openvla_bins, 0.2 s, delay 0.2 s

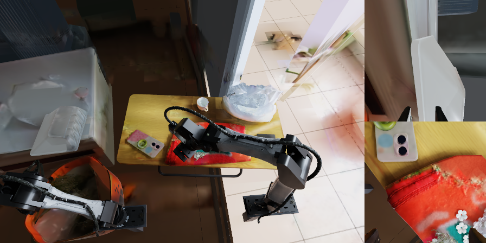R 8 102 924, -35 19 92, 63 -68 38, 92. L -646 191 984, -13 -75 65, 1 -66 -75, 26. Camera 968, -2 -51 -86

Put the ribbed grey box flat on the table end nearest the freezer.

116 130 133 128 127 124 255 129 127 130 131 130 127 72
